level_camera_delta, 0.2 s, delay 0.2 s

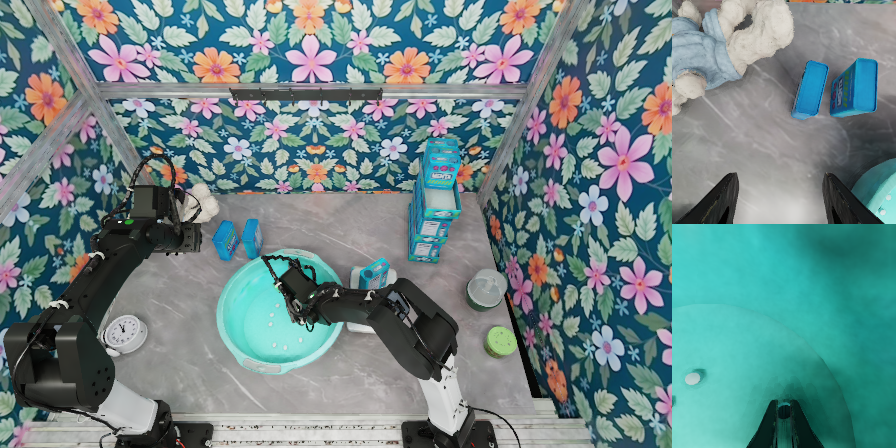R -86 880 439, -19 84 50, 93 -1 38, 10. L -371 710 524, -1 82 57, 100 0 1, 61. Camera 905, 0 78 63, 100 0 0

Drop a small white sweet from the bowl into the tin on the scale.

R530371507506497504490 L500500500500500500499
